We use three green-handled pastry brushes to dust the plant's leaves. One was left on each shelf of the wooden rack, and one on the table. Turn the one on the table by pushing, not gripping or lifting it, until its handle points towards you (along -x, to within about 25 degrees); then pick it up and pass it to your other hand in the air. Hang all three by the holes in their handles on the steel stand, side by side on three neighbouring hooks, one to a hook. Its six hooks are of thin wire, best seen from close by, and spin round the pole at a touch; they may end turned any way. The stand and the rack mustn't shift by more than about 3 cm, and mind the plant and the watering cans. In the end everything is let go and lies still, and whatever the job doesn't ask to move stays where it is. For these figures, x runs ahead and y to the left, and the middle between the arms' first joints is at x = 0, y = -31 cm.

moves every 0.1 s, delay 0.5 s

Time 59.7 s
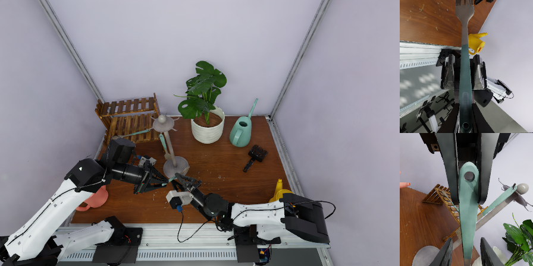C551 R472653319425486564552428546034 L471643309583555497550427546015

R500500500500500499467
R500500500500500499466
R500500500500500499486
R500501500500500499489
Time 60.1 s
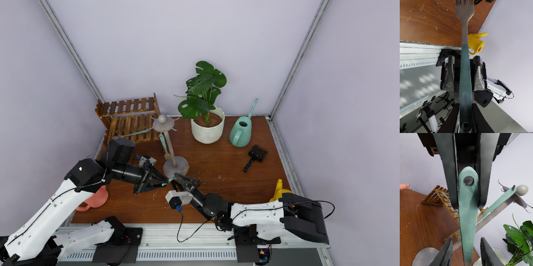C551 R472653319424486564552428546034 L471643309583555497550427546015

R500501500500500499489
R500501500500500499489
hold
hold
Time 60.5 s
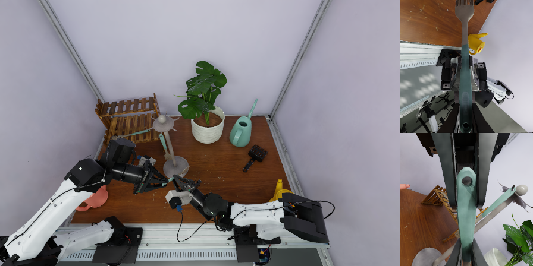C551 R472653319425486564552428546012 L471643309583555497550427546015

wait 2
L500500500500500500520
L500500500500500500520
L500500500500500500517
R501497499
R501496500
R501496500
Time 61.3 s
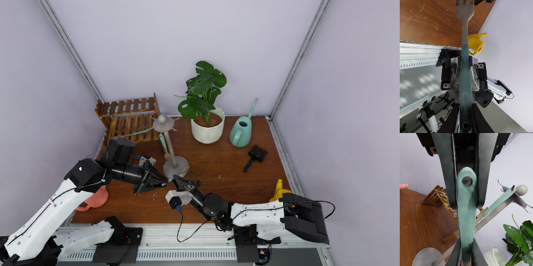C551 R472653319424486564552428546012 L471643309583555497550427546017

R502496500 L494500505
R501496500 L488498510
R501496500 L477498517501500501500
R501496500 L468500519501502502500
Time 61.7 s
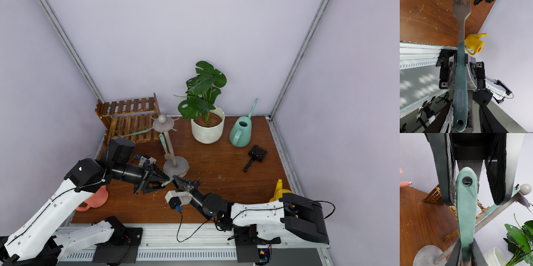C551 R472654319424488564550427546012 L471643309583555498550427546034

R501498500 L475502509500504502500
R502498503497500501490 L475511501503508505500
R502497507495500501490 L472518498507511509500
R501498506494499501490 L472518500508509509500
R501499511490498501490 L471519507511511511500
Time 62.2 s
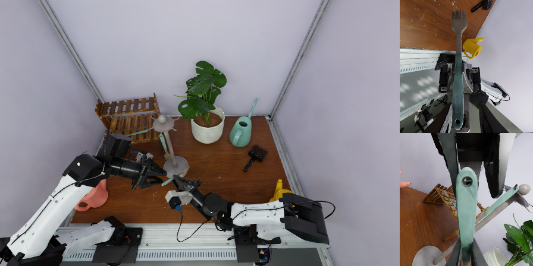C551 R472653319424487564551427546012 L464642318583556504548426546034

R501502513486497500490 L470522510514513513500
R500505511487497499490 L476517508511510510500
R501503513483497499490 L476518511512512511500
R503504516478496498490 L475518514514514512500
